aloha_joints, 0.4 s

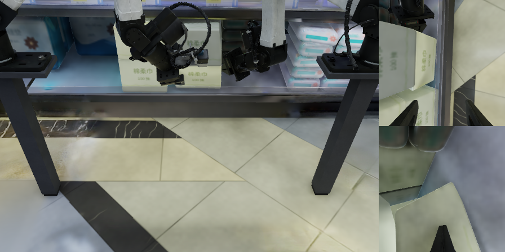R joints 31 173 71 68 -9 81, 407 -131 -232, 63 55 -55, -38 -40 -83, 0. L joints -71 140 50 39 -23 34, 202 17 -129, 56 -42 -72, -80 -4 -60, 59. Camera -631 9 361, 77 -2 -64, -1 -100 1
[-1.240, 2.444, 0.878, 0.678, -0.401, 0.586, 0.63, 0.533, 3.025, 1.240, 1.191, -0.159, 1.416, 0.00]

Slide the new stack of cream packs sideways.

[-1.241, 2.465, 0.886, 0.649, -0.396, 0.592, 0.64, 0.536, 3.038, 1.257, 1.206, -0.139, 1.471, 0.00]
